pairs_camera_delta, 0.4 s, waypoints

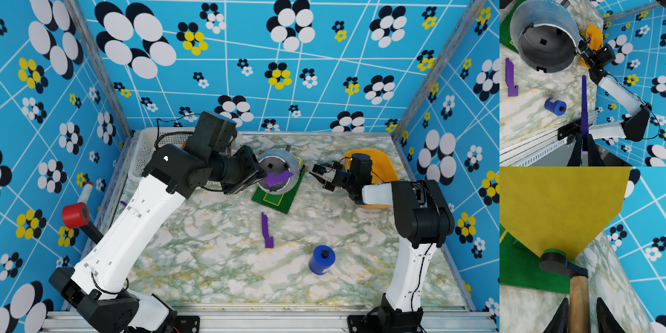R 235 13 1028, -69 -27 67, 35 -94 -2, 28. L 28 19 649, 69 12 72, 65 -55 -53, 7. Camera 876, 2 -62 -78

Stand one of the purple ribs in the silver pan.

R: position x=-1 y=-5 z=-3 rotation rx=+1.5 ry=+0.1 rz=-0.6 grip=-1 | L: position x=-41 y=-22 z=+7 rotation rx=-13.4 ry=-9.9 rz=-11.5 grip=-7
